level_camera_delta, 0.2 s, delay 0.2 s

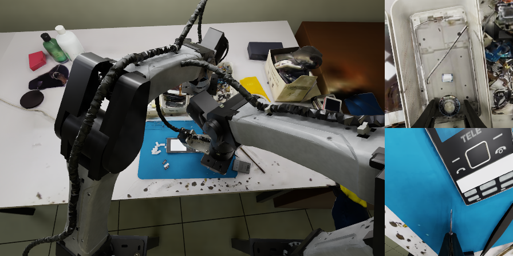R 68 531 174, 1 100 0, 45 0 89, 4. L 24 519 414, 4 91 40, 99 1 -11, 35. Camera 552, 0 88 47, 100 0 0

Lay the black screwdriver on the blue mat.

R500504499499499500513 L499498503500500500499
